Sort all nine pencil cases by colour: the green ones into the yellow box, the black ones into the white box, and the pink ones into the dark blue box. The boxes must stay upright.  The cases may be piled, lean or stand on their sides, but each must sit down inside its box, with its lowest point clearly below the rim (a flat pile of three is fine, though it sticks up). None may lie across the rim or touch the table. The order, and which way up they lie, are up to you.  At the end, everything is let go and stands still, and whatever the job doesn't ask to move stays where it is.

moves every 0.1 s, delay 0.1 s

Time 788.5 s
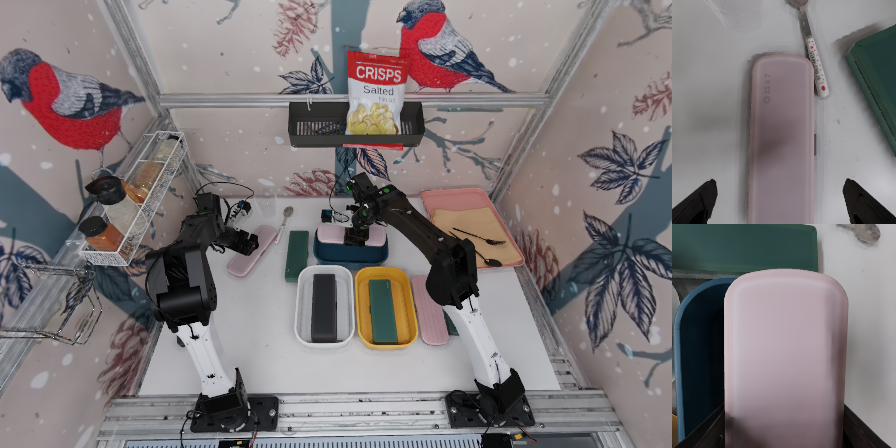C550 R509693403465590525508476597074 L427699401521586547591501457091

R496510494497497500490 L501502498
R497509494497497500490 L500502498
R497509494497497500490 L500503498
R497509494497498500490 L500502498
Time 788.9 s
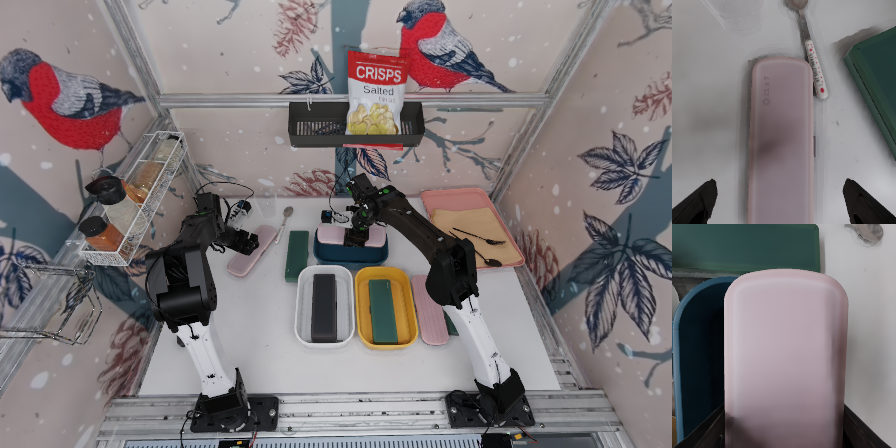C550 R509693403464590524507477597074 L427699401521586547590501457091

R498508495497498500490 L500502498
R498505496 L500502498
R499501498
hold
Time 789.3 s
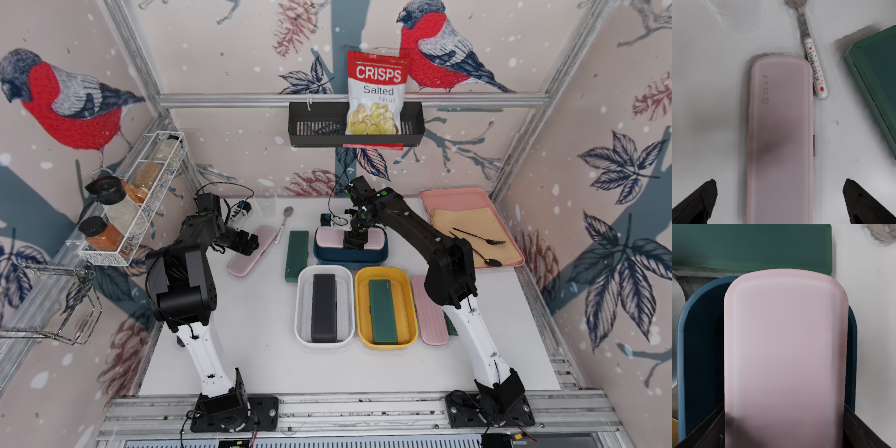C550 R508696402464591521505479598074 L427700401521586546590501457091

R501497499
R501498500
R501498500
R501497500
R501497500
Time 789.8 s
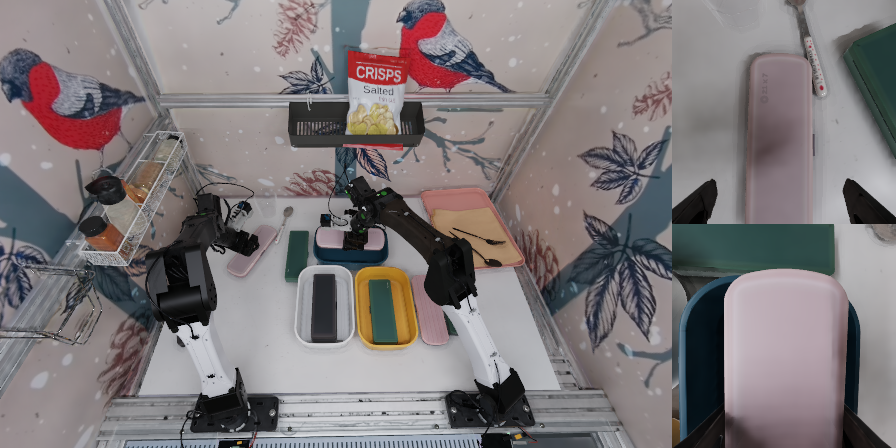C550 R508696402464591521505480598074 L427700401521586546590501457091

R500497501
R500497501
R500497501
R500497502
R500497502
R500497501
R500498501
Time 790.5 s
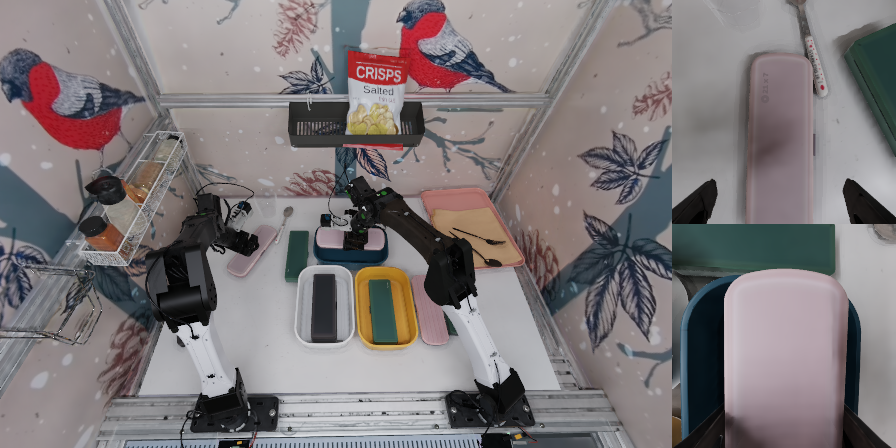C550 R508696402464591521505480598074 L427700401521586546591501458091

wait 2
R501505501499501500490 L502505502
R501512502497501500490 L503511503501500499500
R502525503494501501490 L504522507
R503537503491500502490 L503531511
R503545501489500500490 L504531514
